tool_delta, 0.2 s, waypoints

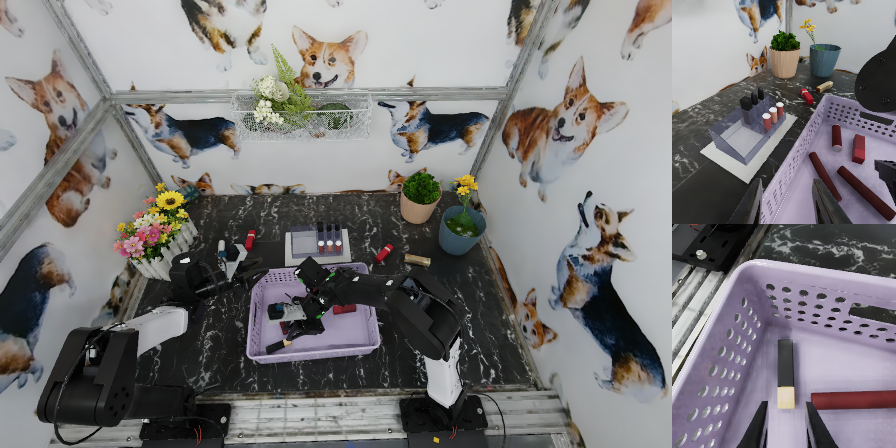R -123 830 314, -63 70 -34, -40 9 91, 25. L -200 722 453, 82 19 54, 56 -2 -83, 35. Camera 889, 0 77 64, 100 0 0

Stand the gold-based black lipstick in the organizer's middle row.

R485501520501499503499 L500500500500500500499
